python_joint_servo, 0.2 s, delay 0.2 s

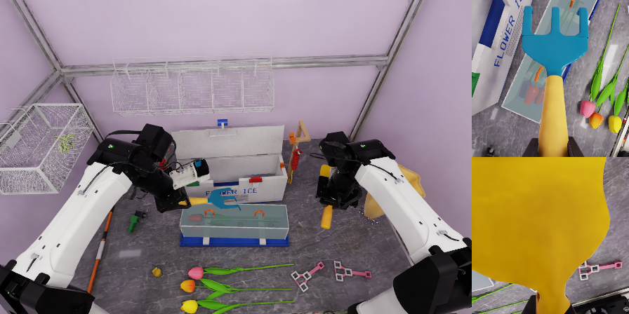R joints 10 90 90 -84 4 30, 286 -271 199, 11 -5 -99, -36 -93 1, 19. L joints -22 92 102 -84 18 45, 285 132 255, 12 -39 -91, -94 -34 2, 23. Camera -62 11 809, 67 -3 -74, -5 -100 -1
right.servo_j([0.168, 1.569, 1.564, -1.472, 0.073, 0.526])
right.gripper.move(0.019)
left.servo_j([-0.378, 1.611, 1.781, -1.458, 0.318, 0.787])
left.gripper.move(0.023)

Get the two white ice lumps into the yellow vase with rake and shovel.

right.servo_j([0.220, 1.712, 1.480, -1.394, 0.177, 0.556])
right.gripper.move(0.000)
left.servo_j([-0.350, 1.490, 1.717, -1.466, 0.195, 0.603])
left.gripper.move(0.000)
